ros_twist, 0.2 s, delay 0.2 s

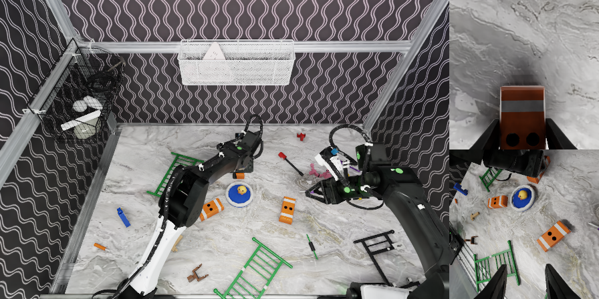R 273 -196 209, 30 64 -71, 50 -74 -46, 42. L 498 8 25, 50 -2 -86, -1 -100 2, 49. Camera -125 56 891, 63 1 -78, 0 -100 -1

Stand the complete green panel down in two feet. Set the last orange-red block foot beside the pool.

right_twist: {linear: {x: 0.000, y: 0.000, z: 0.000}, angular: {x: 0.00, y: 0.00, z: 0.00}}
right_gripper: {position: 0.042}
left_twist: {linear: {x: 0.000, y: -0.002, z: -0.002}, angular: {x: 0.01, y: -0.02, z: 0.00}}
left_gripper: {position: 0.064}
